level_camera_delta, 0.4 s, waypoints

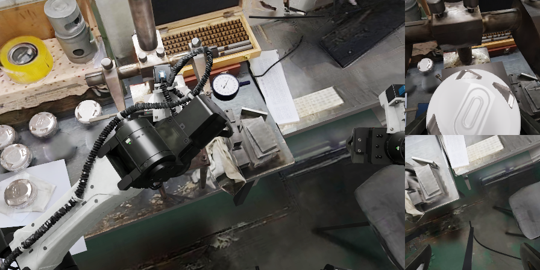R 361 614 269, -2 89 45, 100 3 -1, 94. L -63 562 311, -12 64 76, 99 2 14, 83. Camera 924, 1 91 43, 100 -1 0

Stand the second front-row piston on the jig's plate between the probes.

R500500500 L507511504498500499470
